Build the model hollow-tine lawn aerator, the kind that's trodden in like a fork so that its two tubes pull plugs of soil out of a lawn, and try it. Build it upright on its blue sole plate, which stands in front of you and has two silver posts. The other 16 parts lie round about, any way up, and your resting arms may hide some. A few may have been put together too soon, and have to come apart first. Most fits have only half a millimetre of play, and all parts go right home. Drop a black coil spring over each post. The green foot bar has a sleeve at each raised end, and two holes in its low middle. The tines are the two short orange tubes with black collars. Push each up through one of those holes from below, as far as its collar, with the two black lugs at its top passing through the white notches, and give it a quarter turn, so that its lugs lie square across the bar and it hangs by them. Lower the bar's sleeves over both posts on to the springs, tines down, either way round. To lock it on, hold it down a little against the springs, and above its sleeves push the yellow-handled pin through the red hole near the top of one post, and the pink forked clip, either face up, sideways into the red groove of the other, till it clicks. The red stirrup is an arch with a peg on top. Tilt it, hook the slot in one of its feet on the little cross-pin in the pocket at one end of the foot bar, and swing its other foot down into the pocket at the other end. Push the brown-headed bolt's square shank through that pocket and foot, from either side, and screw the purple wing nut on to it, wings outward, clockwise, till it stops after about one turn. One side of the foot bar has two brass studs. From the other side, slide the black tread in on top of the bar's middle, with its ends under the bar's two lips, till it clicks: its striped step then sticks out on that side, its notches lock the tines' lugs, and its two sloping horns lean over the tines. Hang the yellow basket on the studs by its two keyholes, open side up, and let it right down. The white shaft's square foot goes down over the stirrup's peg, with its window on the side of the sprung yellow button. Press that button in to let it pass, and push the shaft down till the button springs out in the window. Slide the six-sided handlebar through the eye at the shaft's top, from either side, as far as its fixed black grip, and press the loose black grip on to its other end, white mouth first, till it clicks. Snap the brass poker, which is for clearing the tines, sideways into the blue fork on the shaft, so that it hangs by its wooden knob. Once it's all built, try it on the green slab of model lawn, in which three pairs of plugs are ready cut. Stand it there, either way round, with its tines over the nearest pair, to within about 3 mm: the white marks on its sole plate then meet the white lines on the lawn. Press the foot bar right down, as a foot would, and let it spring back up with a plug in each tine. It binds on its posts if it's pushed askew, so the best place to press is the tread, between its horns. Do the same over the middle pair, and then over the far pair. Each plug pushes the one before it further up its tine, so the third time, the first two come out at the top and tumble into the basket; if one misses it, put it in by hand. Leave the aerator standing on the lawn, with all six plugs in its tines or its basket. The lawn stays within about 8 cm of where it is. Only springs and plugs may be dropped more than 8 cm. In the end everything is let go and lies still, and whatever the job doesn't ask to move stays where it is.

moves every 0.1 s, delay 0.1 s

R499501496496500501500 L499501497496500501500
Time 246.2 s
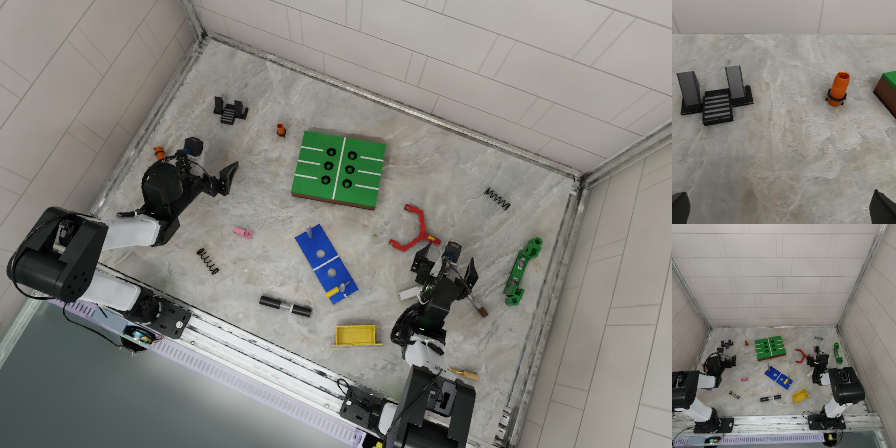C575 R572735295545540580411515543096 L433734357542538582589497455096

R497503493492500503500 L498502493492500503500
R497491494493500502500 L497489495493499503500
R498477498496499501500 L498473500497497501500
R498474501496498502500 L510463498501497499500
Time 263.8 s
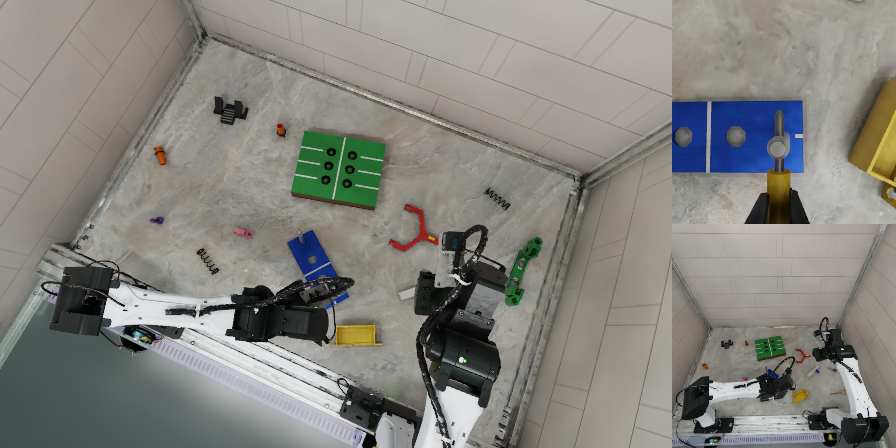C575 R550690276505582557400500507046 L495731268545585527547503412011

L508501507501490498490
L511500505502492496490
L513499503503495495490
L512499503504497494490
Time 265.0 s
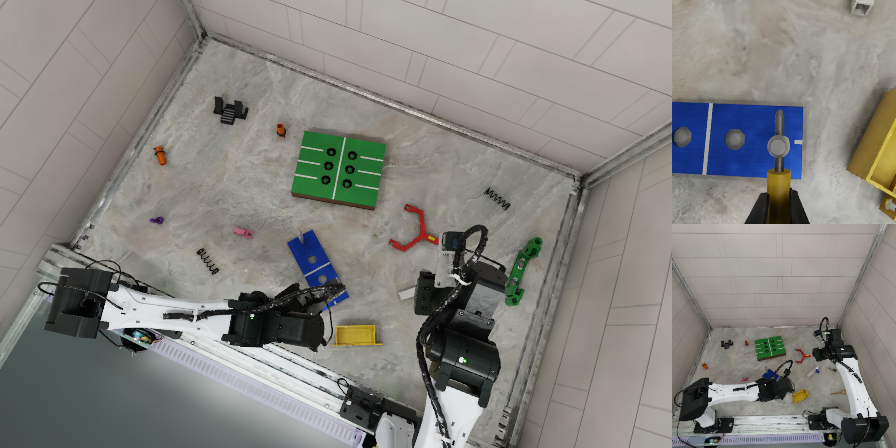C575 R550690276505582557400500507046 L495731267549582531551503414011

L496501500500500503490
L497501500
L497502501
L498502501
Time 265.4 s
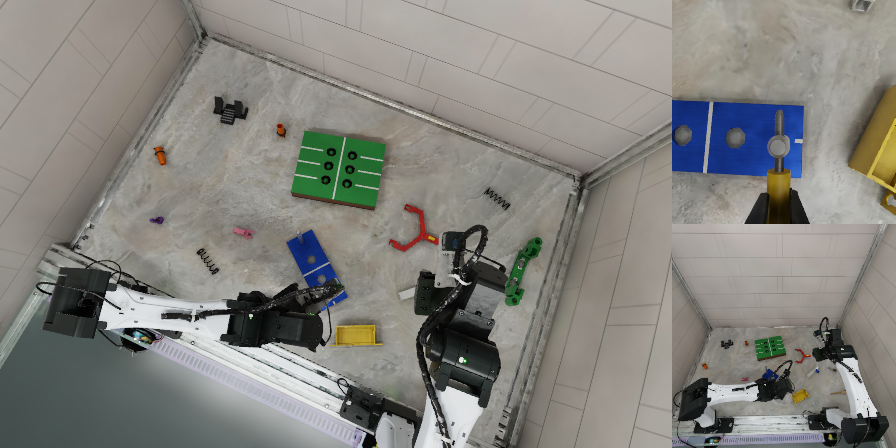C575 R550690276505582557400500507046 L495731267548582531551503414011

L499502501
L499502501
L499502501
L499502501
L499502501
L499502501
L499502501
L499502501
L499502501
L499502501
R490503509499488498500 L499502501
R480505518497476495500 L499502501
R465512533496462494500 L499502501
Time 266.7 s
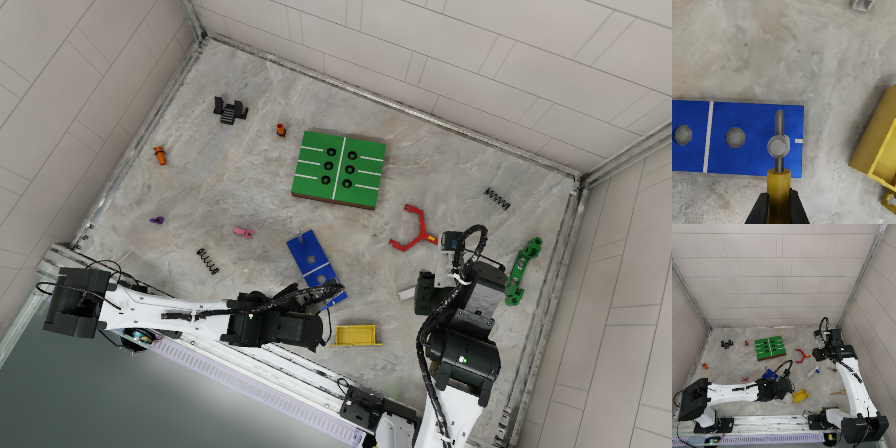C575 R550691277503582557400502504046 L495731267548582531551503414011

R452515544495452494500 L499501501
R442520547496447495493 L499502501
R437522547497445496493 L499502501
R436525539498449498493 L499502501
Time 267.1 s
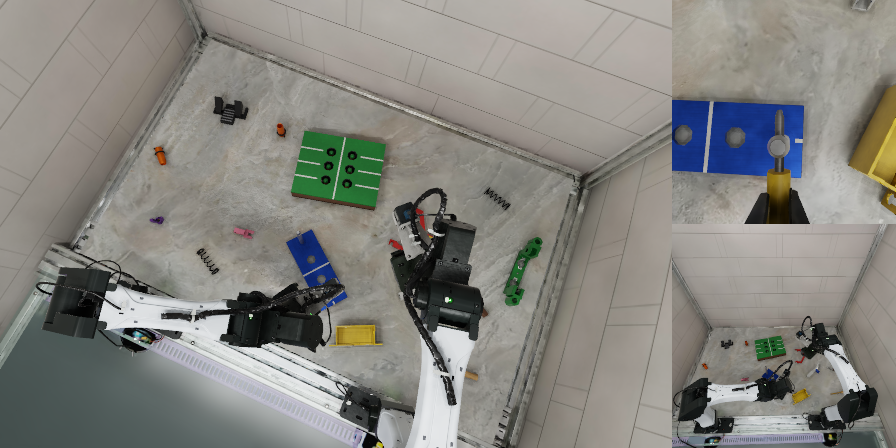C575 R536699290484587546409505460041 L495731267548582531551503414011

R437525533499452500500 L499501501
R442524524500458501500 L499501501
R447522519500463502500 L499502501
R452520513500467503500 L499502501
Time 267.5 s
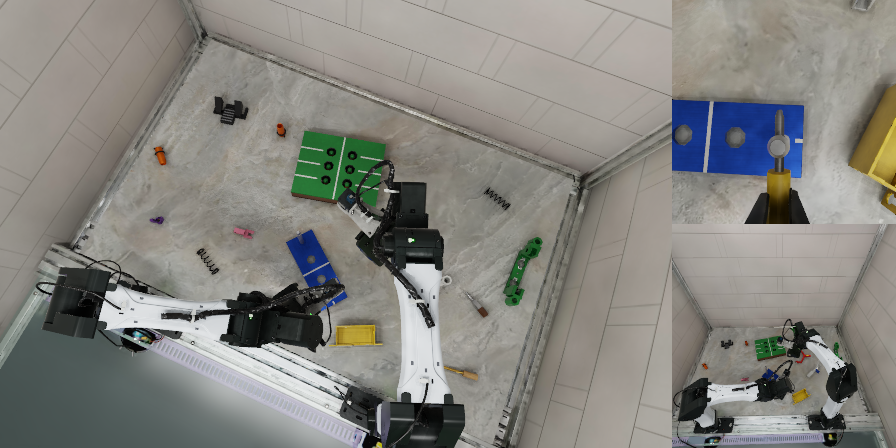C575 R518709301468590531436504423036 L495731267548582531551503414011

R455518511500470503500 L499502501
R458518507500473504495 L499502501
R459518504499474504495 L499502501
R461518501499476504500 L499502501
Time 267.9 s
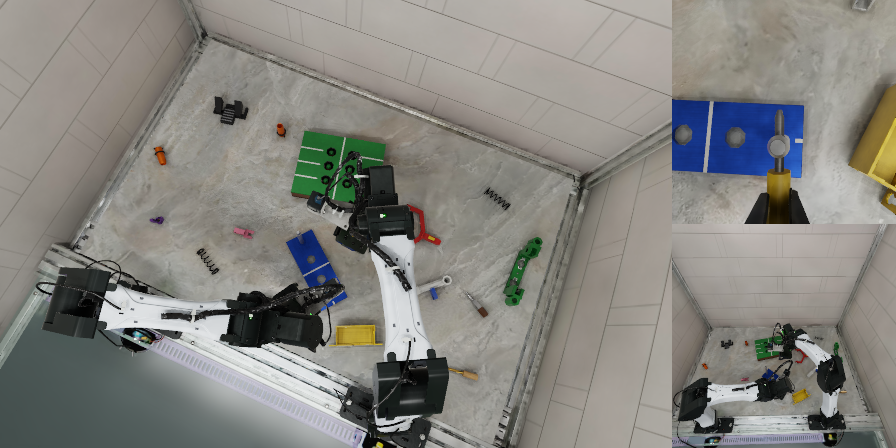C575 R505716306460590520461503408033 L494731267548582531551503414011

R462519500499477505500
R464519497498478505500 L499502501
R465518497498479505500 L499502501
R469516497498483504500 L499502501
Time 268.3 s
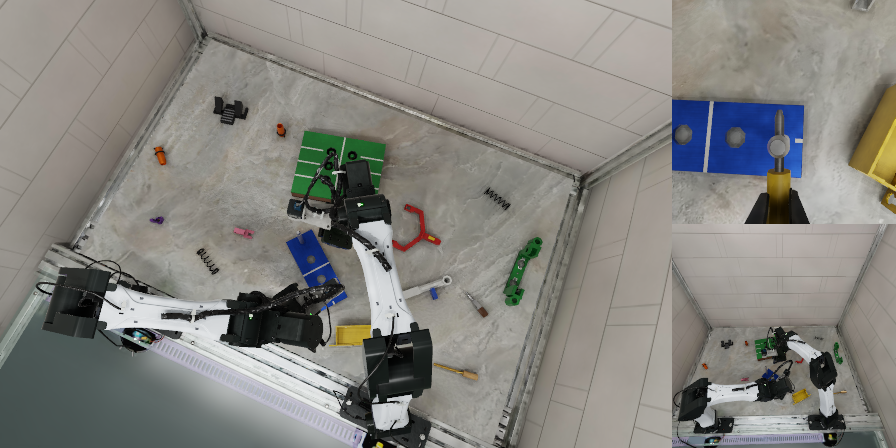C575 R495723307456589511481503402032 L494731267548582531551503414011

R473514495497487504500 L499501501
R482508495497491503500 L499502501
R488503497497495503500 L499502501
R492500497497497503500 L499502501
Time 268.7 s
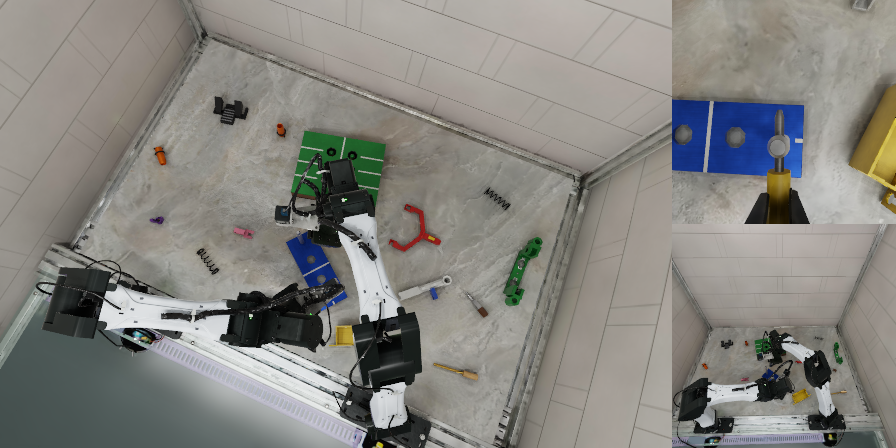C575 R489727307454589506492502400032 L494731267548582531551503414011

R493500495497497503500 L499502501
R494501495496497503500
R494501494496498503500 L499502501
R495502495496498503500 L499502501
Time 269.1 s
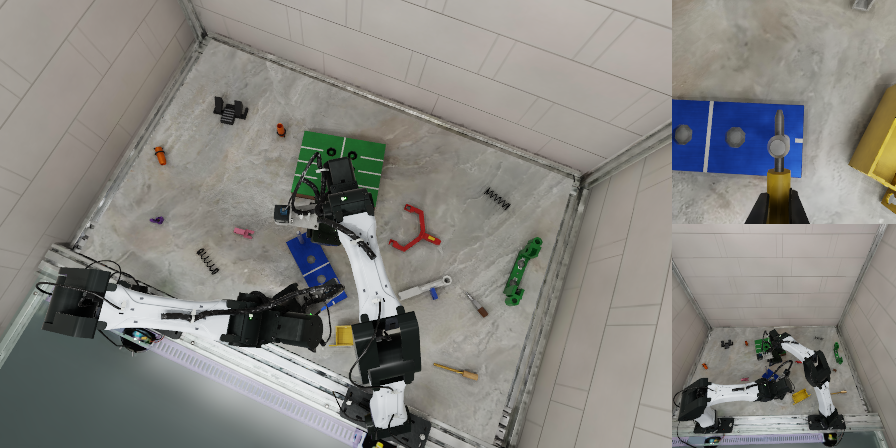C575 R489727308453588506493503400032 L494731267548582531551503414011

R496502494497499502500 L499502501
R498501495 L499502501
R499500497 L499502501
L499502501
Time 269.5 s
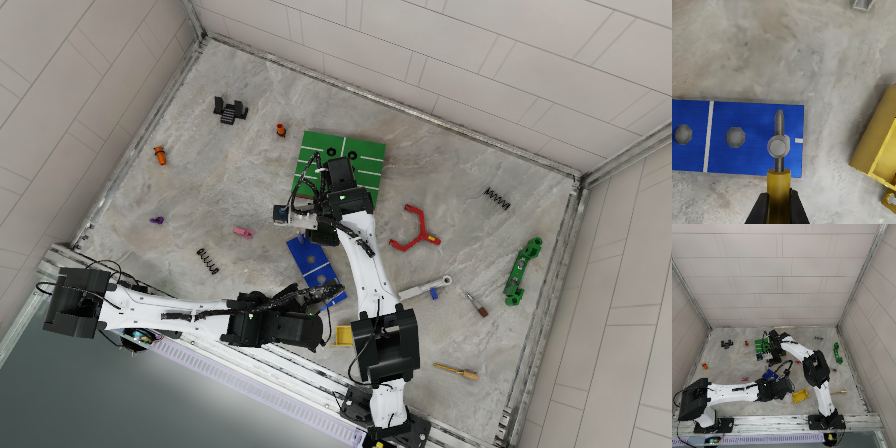C575 R487727307451587503495501400032 L494731267548582531551503414011

hold
L499502501
hold
R497506503501501500500 L499502501
R493512507502501500500
R491518505
R490522504501501499500 L499502501
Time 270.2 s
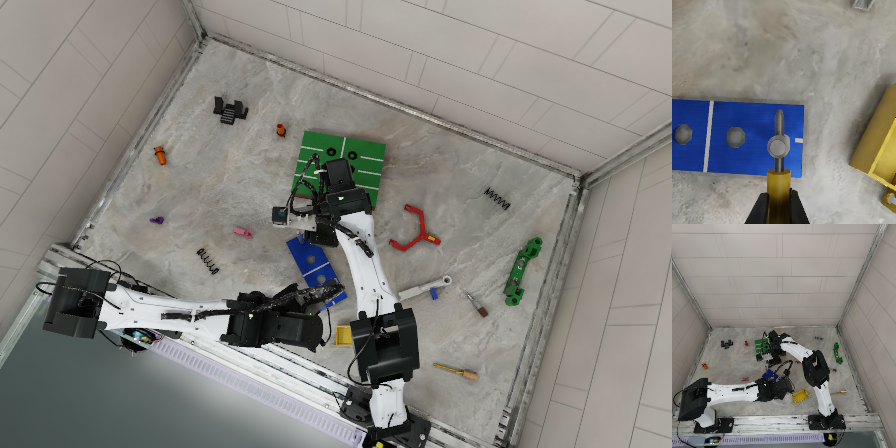C575 R486728306451587503496501400032 L494731267548582531551503414011

R492522502 L499502501
R493519504500502499500 L499502501
R496516503500502499500 L499502501
R497515503499502499500
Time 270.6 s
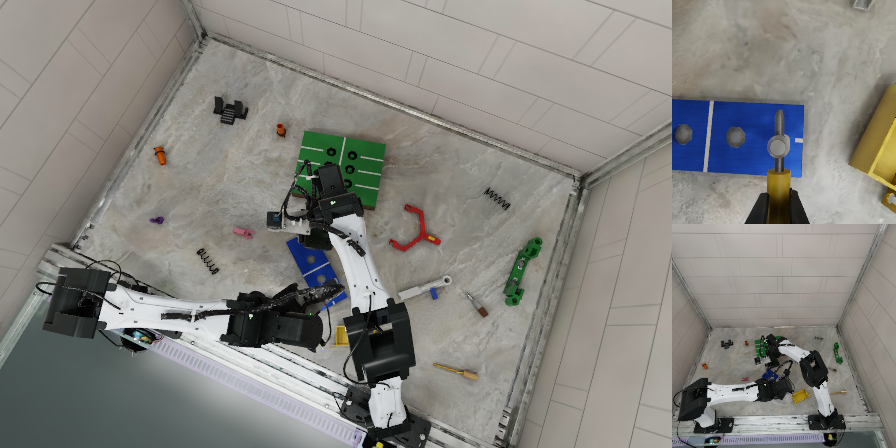C575 R483733305451587502497500400032 L494731267547582531551503414011

R499512502
R500509503
R501507503
R501506503
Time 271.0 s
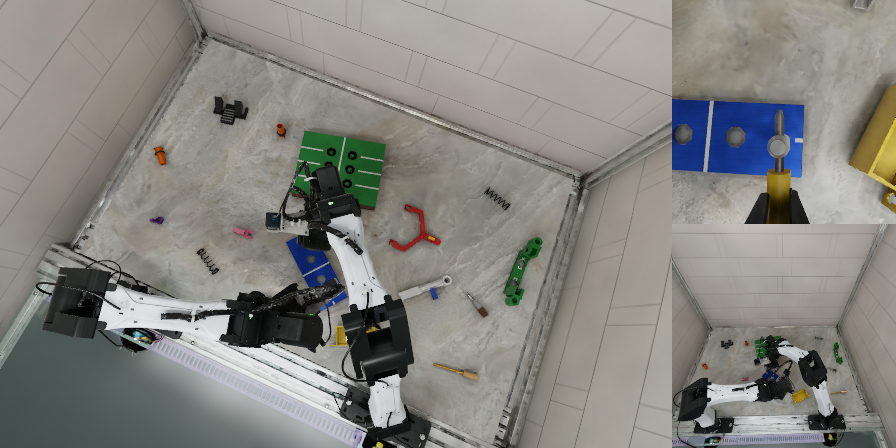C575 R482735305451587501497499400032 L494731267547582531551503414011

R501505503
R501506503
R501505502
R501504501
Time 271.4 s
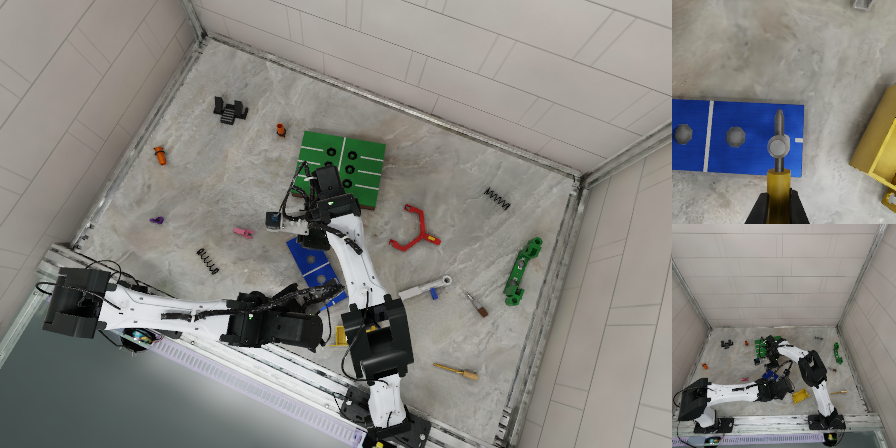C575 R482736306451587501496499400032 L494731267547582531551503414011

R502502501 L500502501
hold
hold
hold
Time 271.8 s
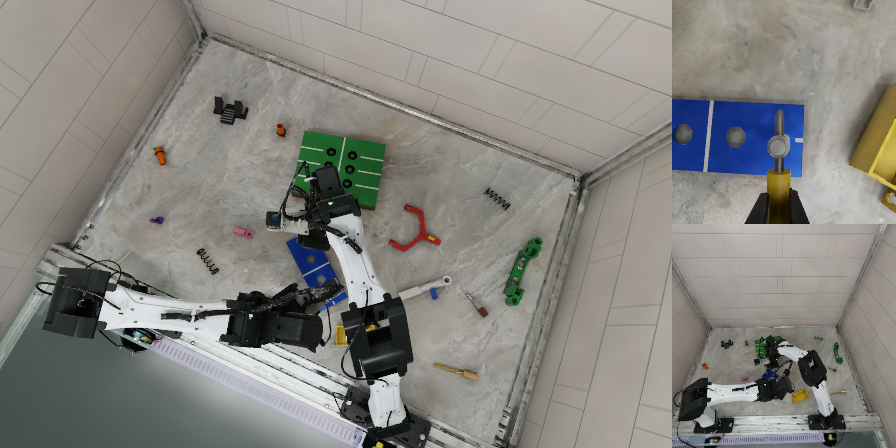C575 R482737306451587501495499400032 L494731267547582531551503414011

L500502501
R500500500500500500468 L500502501
R500500500500500500468
R500500501501500500487
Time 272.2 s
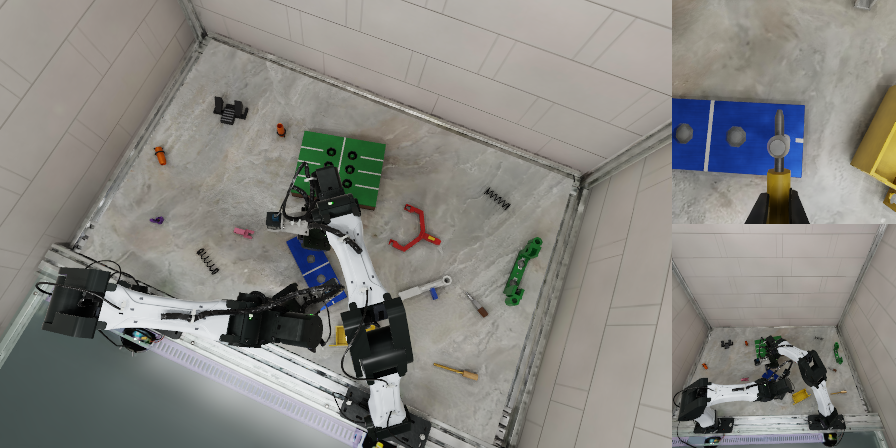C575 R482737306452587501495499400012 L494731267547582532551504414011

R501499501500501500490 L501501499
R501500501500501500490 L501501500
R501500501500501500490 L501501499
L502501499
L502501499
L501502499
L502501499
L502501499
L502501499
L502501499
L502501499
L502501499
L502501499
L502501499
L502501499
L502501499
L499502500498503503490
L495503500497506507490
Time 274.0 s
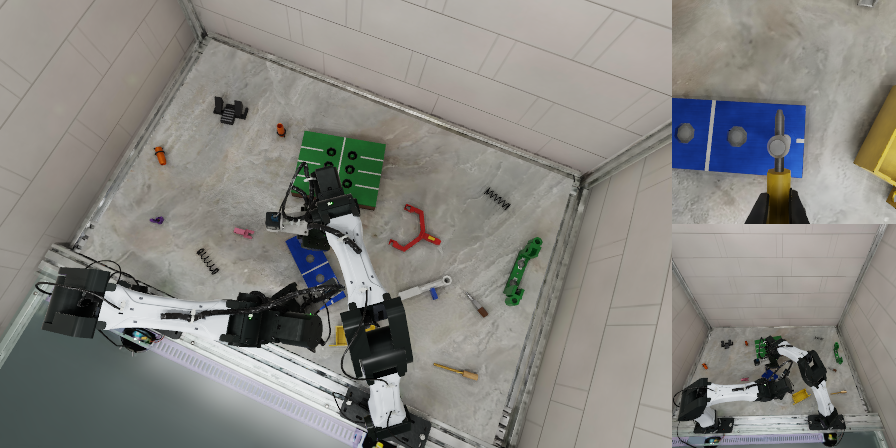C575 R482737306451587501495499400012 L494731268546583532551505414011

L495501500497505506490
L496499499497504504490
L494500495497503502490
R501499498 L491500492497503502490
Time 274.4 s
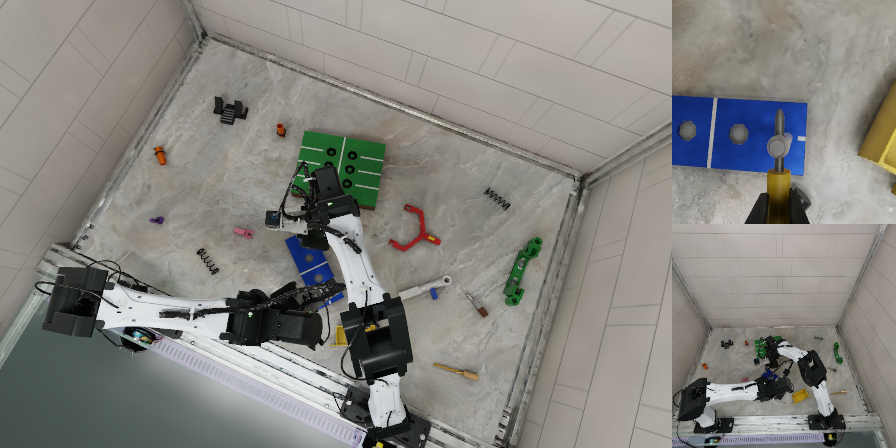C575 R482737306451587502493499400011 L492731268544584531549506413011

R500499498 L488501490498502501490
R500499498 L484501490
R501499498 L482501488
R503499499 L482501487498502501490
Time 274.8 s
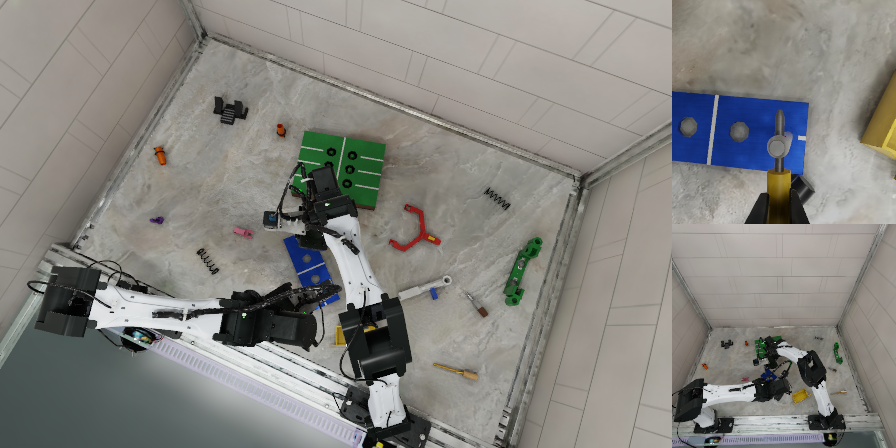C575 R481737306451587502494500400011 L489731267544585530547507412011

R505499500 L487501489
R506499501 L491501491497500501490
R506499503 L494501492497499501490
R507499503 L495501493496499501490
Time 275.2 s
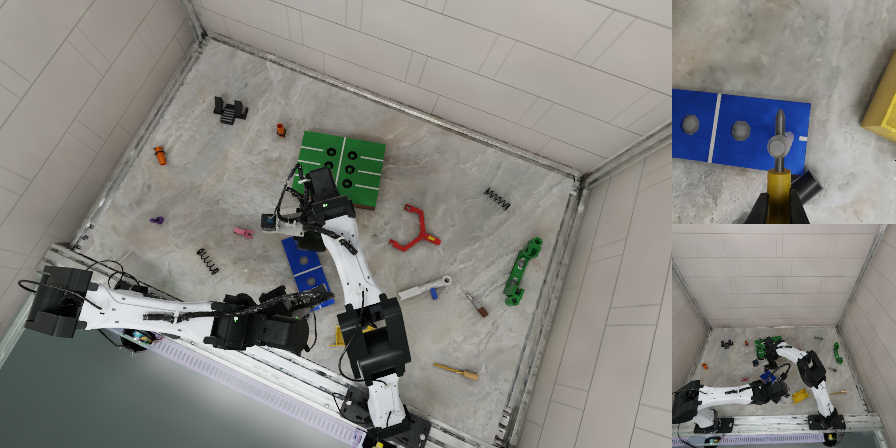C575 R480737305451587501497500400011 L487731266545584530545508411011

R506499503 L495501493496499501490
R506499503 L495501493496499501490
R505499503 L495501493496498501490
R505499503 L495501493496498501490
R505499503 L495501493496498501490
R505499503 L495501493496498500490
R505499503 L495501493496498500490
R505499503 L495501493496498501490
R505499503 L495501493496498501490
R505499503 L495501493496498500490
R505499503 L495501493496498501490
R505499503 L495501493496498501523
R505499503 L495501493496498501523
R505499503 L496501493496499500518
R496499499 L519485497499499490500
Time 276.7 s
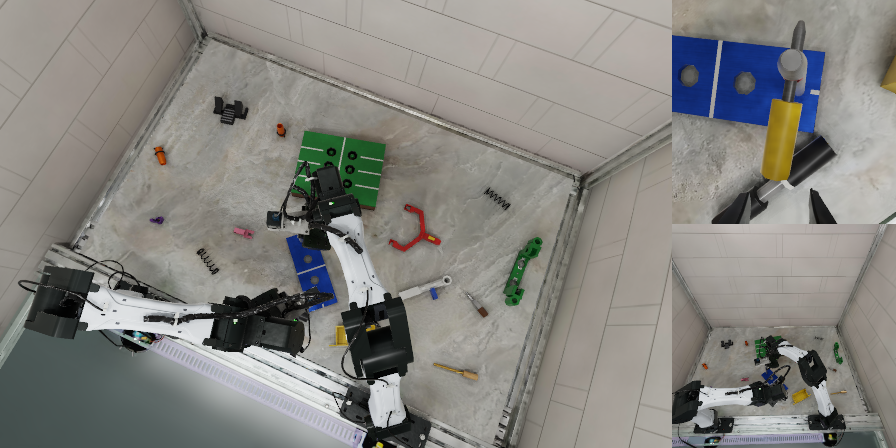C575 R485737307451587503493500400011 L476737263530592527544511411033

R488499495 L533478501500499484500
R488499495 L533478501501500484500
R489499496 L532478501501500484500
R491499496 L529481501501500486500
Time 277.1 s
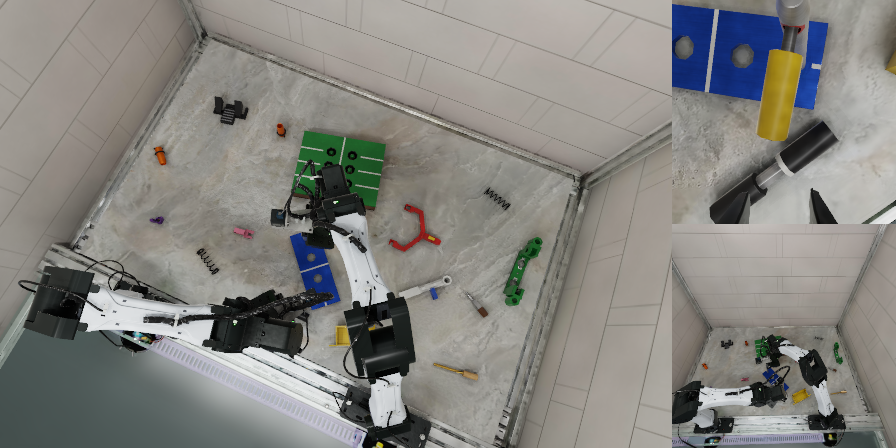C575 R484737307452588503494500400011 L478736263532591526545510411033

R495500498 L523485501501500489500
L516489501501500491500
L510493500501501494500
L505496500500501497500
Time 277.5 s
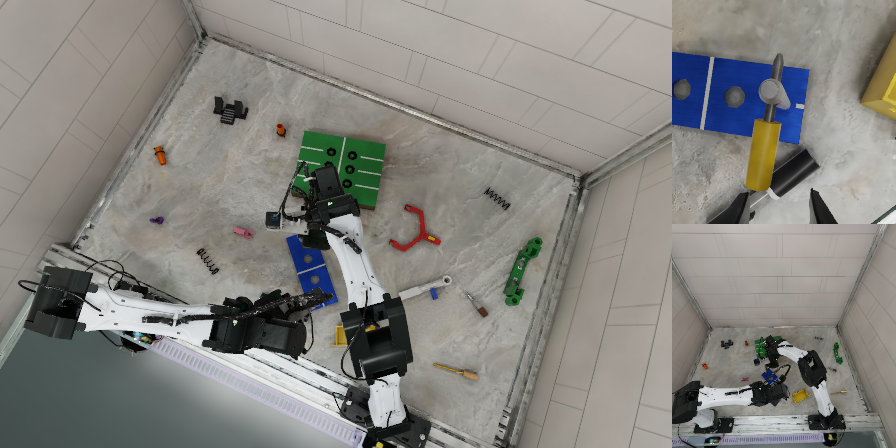C575 R482737306452588502496500400011 L483732263541587527546506411033

L501499500
hold
L498501500
L498501500
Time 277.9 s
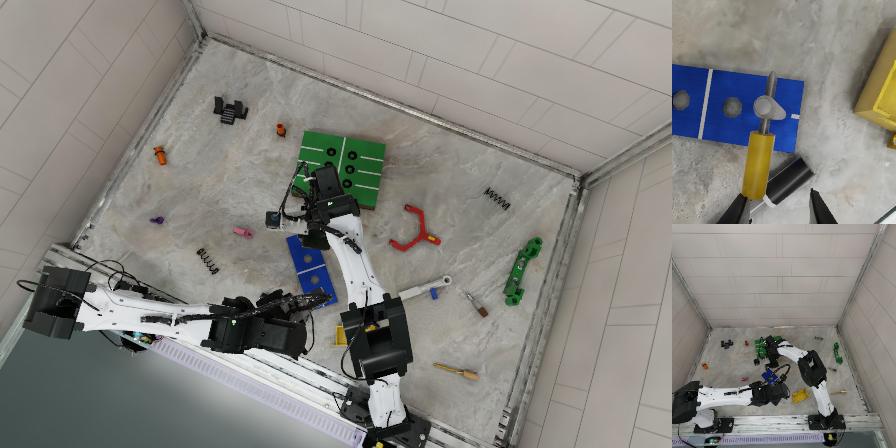C575 R482737306452588502495500400011 L485731263543586527545505411033

L498502500
L498502500
L498502500
L498502500
L498502500
L498502500
L489496500500499504500
L480489500501498506500
R506497513501510500490 L479477497501499505500
R514495528501521500490 L483466492
R520495534502529500490 L485465497500501499500
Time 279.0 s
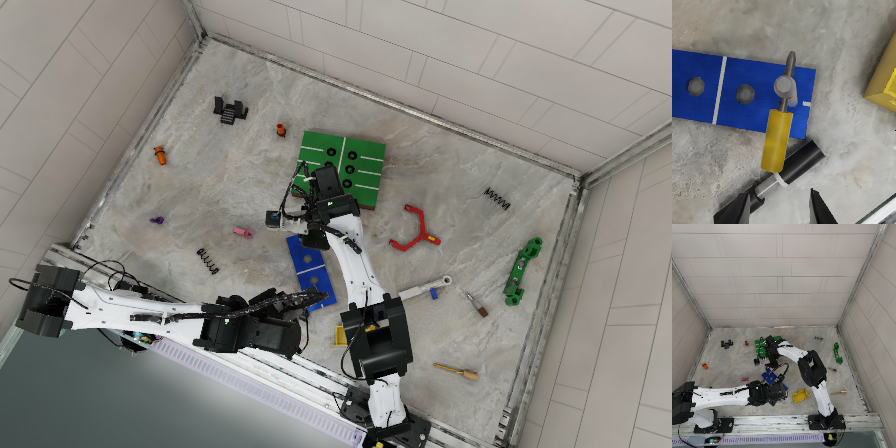C575 R483737307452588503491499400011 L480728263540588527546507411033

R526495538503534499490 L481470503500502498500
R527495534504536499490 L471482513
R527495527504536498490 L465492518
R530496522504537496490 L467501520501499504500
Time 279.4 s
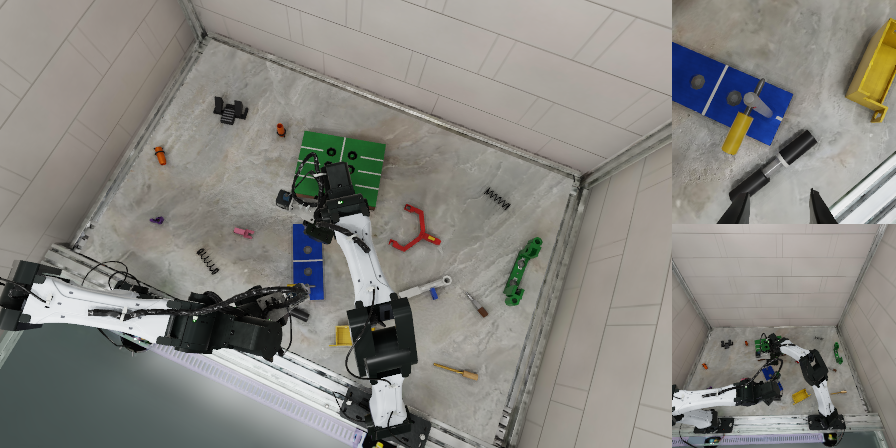C575 R487737314452586515464495407011 L476716264546585526545503411033

R535496519504539495490 L473503517501498504500
R534497514503537494490 L484503508501499503500
R531497509503534494490 L491505503501500503500
R525499505502525494490 L495506501500501503500
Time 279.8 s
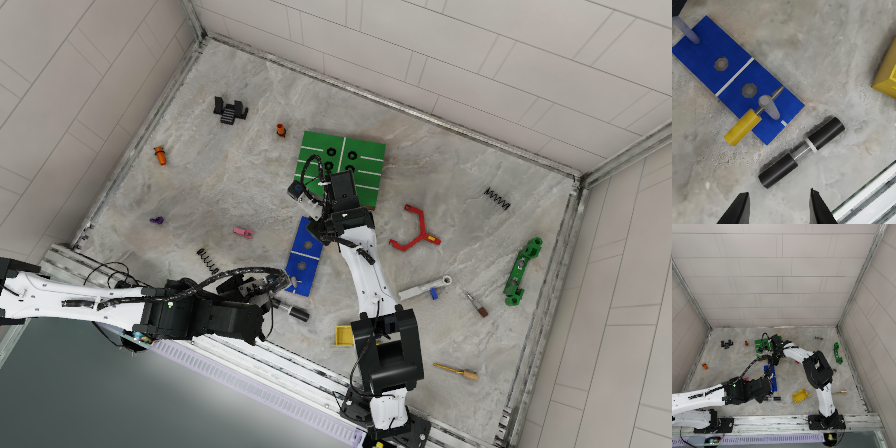C575 R491737316459587528437495422011 L469715269545585527547503412033

R521502501502517494490 L496506500500501504500
R517502501502511494490 L496505500500500503500
R515501501502507494490 L497505500
R514501501501506494490 L498504500
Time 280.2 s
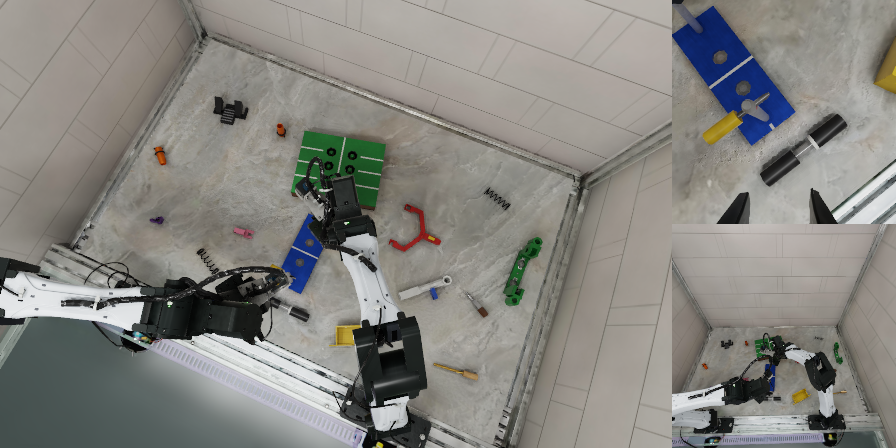C575 R494737316463586534427496432011 L468715269545585527546504411033

R513501500501505494490 L498504500
R513501500501505494490 L499504500
R513502500501504494490 L499503500
R512501500501504495490 L500503500
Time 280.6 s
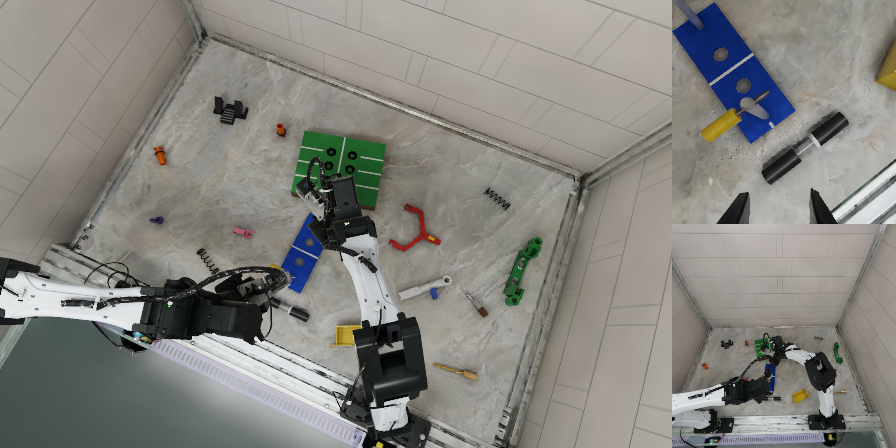C575 R494737316464587535426496433011 L468716269544586527546504411033

R509501501501503496490 L500503500
R507501501500502497490
R504500501
R503500501
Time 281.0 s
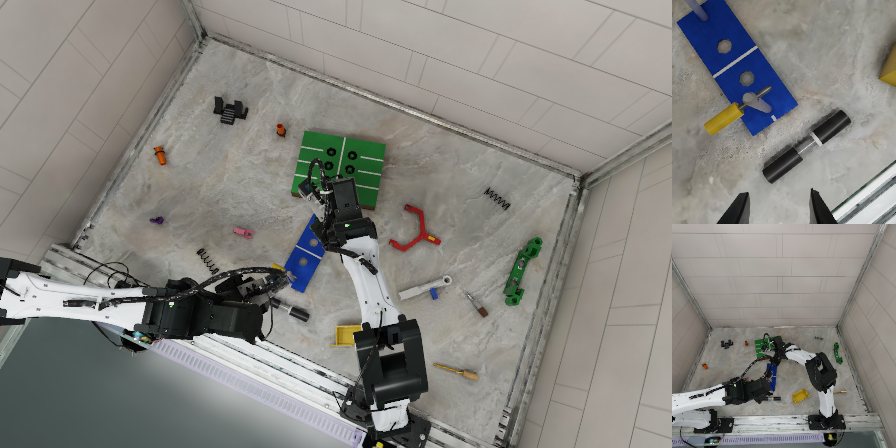C575 R496737316468587536424499435011 L468716269543586527546505411033

R503500501
R503500501
R503500501
R503500501
R502499501
R502499502
R502499502
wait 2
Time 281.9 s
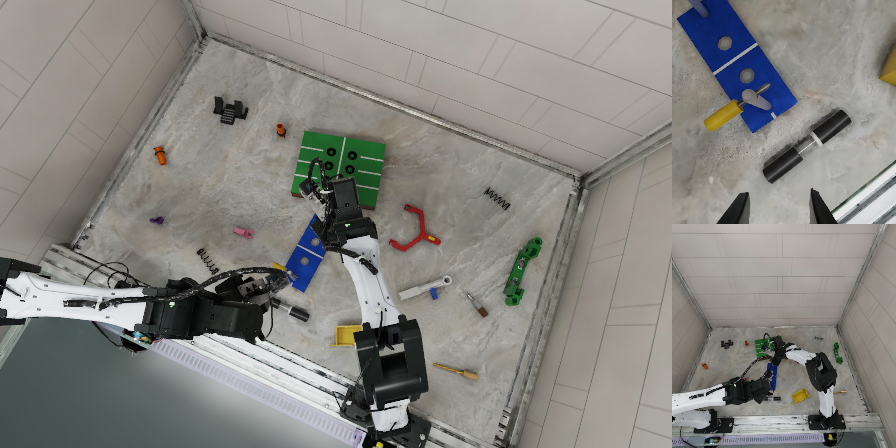C575 R497737316469588537424500436011 L468716269543586527546505411033

R498499500
R497500500
R497500500500499501518
R497500500500499501518
R497499500500499501515
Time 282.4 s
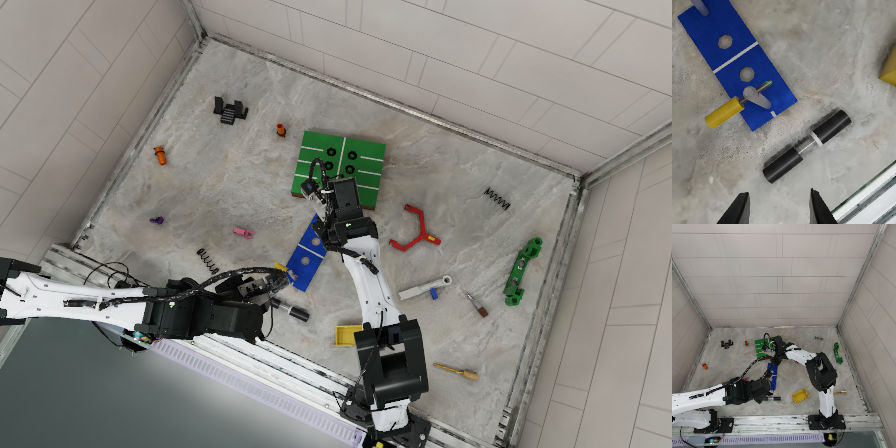C575 R498738316471589536423501436020 L468716269543586527546505411033

R493497504503498503500
R491496505503497503500
R492496505503497503500
R492497504503498503500
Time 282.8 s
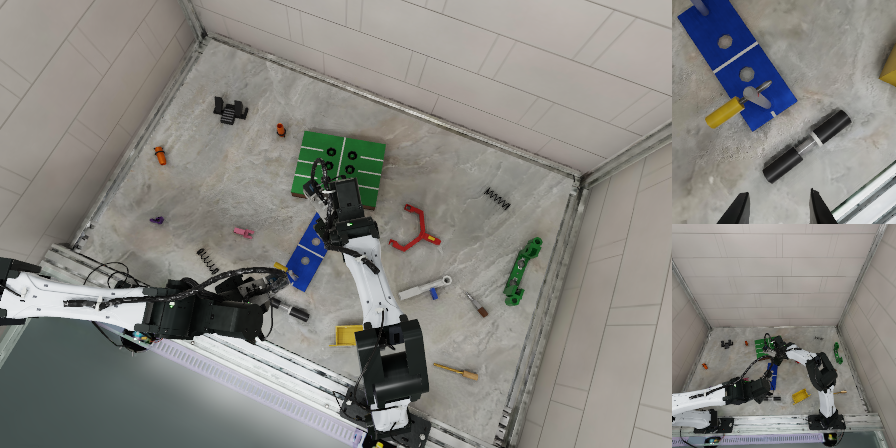C575 R499738315472590535422501437028 L468716269543586527546505411033

R493497504503498502500
R496498503
R498499501
hold
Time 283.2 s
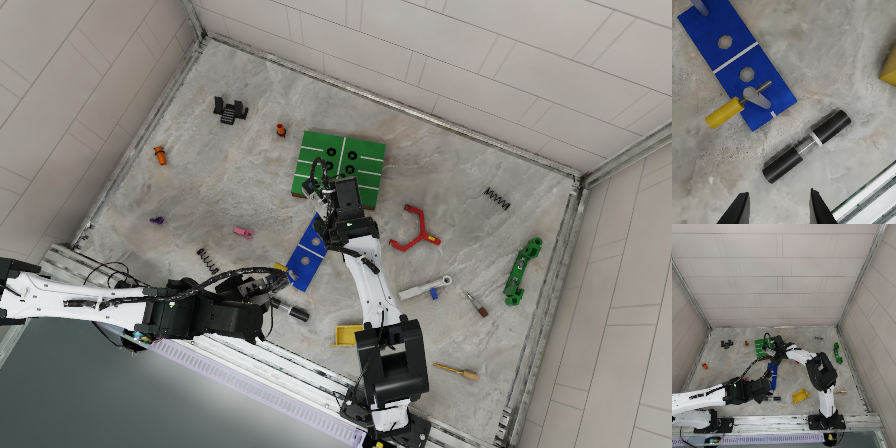C575 R498737317470588537423501436028 L468716269543586527546505411033

hold
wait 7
R505494491497500500500 L499505492496514505500
R510487482495500499500 L499511485491527509500
R510475485499498502500 L498515491487532509500
